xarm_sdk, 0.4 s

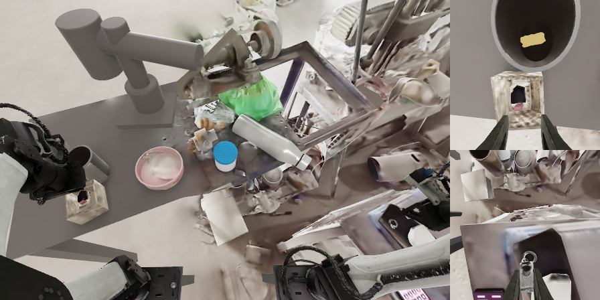R 169 -527 30, 28 17 -95, 30 -95 -8, 15. L 227 403 125, 22 22 -95, 36 -92 -13, 34. Camera 22 1 623, 53 0 -85, -1 -100 -1
right.set_servo_cartesian([169.3, -526.9, 29.9, -175.2, -18.2, 16.1])
right.set_gripper_position(132)
left.set_servo_cartesian([226.8, 403.4, 125.4, -172.0, -16.3, 19.1])
left.set_gripper_position(312)

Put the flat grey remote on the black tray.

right.set_servo_cartesian([175.9, -567.3, 16.5, -177.3, -21.7, 18.6])
right.set_gripper_position(96)
left.set_servo_cartesian([226.7, 403.3, 125.4, -172.0, -16.3, 19.1])
left.set_gripper_position(303)
